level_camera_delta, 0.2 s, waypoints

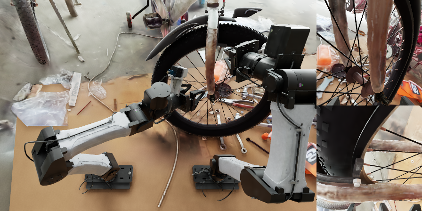R 224 389 433, -27 47 84, 25 88 -41, 26. L 145 522 400, 81 12 57, 56 -41 -72, 65. Camera 843, 2 84 54, 100 -2 0

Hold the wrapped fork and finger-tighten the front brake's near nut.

R500486503505503504499 L509493503504503496499
